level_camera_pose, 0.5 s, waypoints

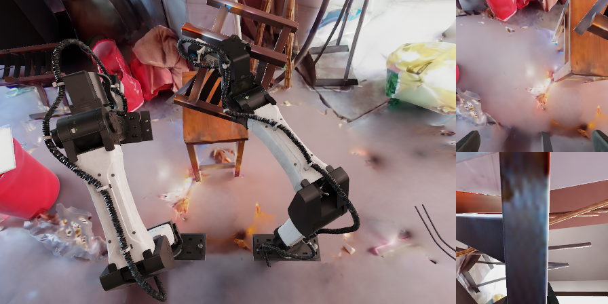R 13 482 574, 1 13 99, 19 -97 13, 19. L -254 546 346, -12 83 55, 99 4 14, 94. Camera 821, 0 89 45, 100 0 0
R503621393501513599519403513019 L437636337488583555599504514094

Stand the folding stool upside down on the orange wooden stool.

R491614395499498600511401498000 L436635335486582556598505517094
